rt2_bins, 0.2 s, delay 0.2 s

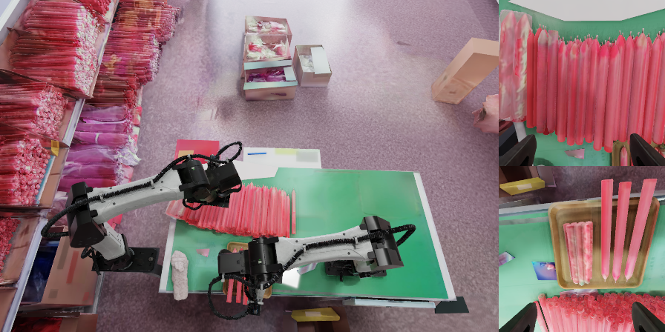R -34 -59 132, 2 -1 -100, 11 99 -1, 80. L 178 92 161, 25 -1 -97, -11 -99 -2, 79. Camera -126 -25 967, 46 0 -89, 2 -100 1

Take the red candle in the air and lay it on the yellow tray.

0 128 128 129 128 128 128 37 128 128 128 128 128 128 38
